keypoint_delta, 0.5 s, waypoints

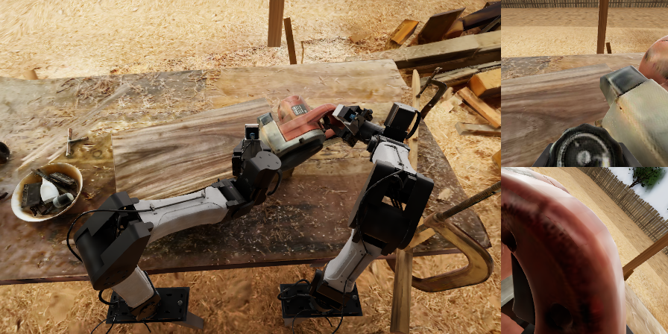R 241 614 571, -65 22 73, 54 -55 64, 52. L -5 615 470, -4 24 97, 100 3 3, 50. Camera 826, -1 84 54, 100 1 0

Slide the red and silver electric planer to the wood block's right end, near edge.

R535484508535475539490514482 L533511504482507493567510501
